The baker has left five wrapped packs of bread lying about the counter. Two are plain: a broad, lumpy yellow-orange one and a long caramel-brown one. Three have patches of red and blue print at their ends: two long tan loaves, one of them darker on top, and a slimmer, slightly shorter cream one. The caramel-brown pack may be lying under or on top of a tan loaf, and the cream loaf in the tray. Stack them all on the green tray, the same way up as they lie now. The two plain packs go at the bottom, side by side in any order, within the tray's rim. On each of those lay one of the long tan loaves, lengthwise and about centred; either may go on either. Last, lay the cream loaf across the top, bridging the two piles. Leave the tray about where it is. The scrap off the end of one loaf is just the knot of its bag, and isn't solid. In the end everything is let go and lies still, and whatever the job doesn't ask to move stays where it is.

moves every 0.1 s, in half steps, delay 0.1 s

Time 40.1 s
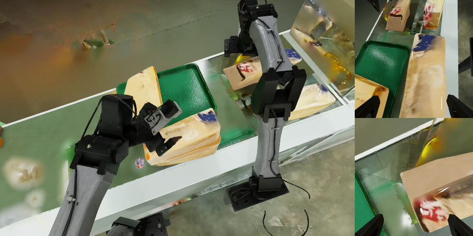C563 R554655393506593535599500484091 L486631308560566545550514414091

R699480529543628503500 L502540501499508520500
R697478531553626504500 L495530511500500516500
R689482520562622507500 L492522512501496513500
R685470515571618507500 L492516512501496513500
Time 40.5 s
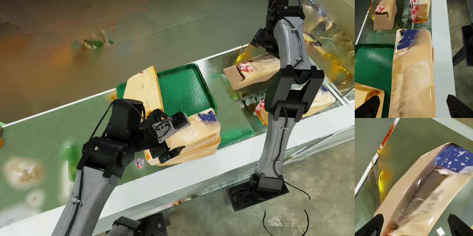C563 R583657398529587540572508431091 L489634305559570540541517410091

R658464506569604504500 L494514513499494510500
R635436506572590501500 L494514513499494510500
R592436506558566499500 L494514513499494510500
R557444505544546497500 L492514514499494510500
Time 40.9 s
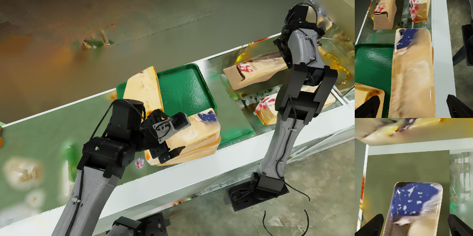C563 R604665400546580539532527409091 L489635305559570540541517410091

R532442505532530496500 L492512514499494510500
R521446498521520498500 L492512514499494510500
R518442495518514496500 L494512515501494511500
R515444492514510495500 L494512515501494511500
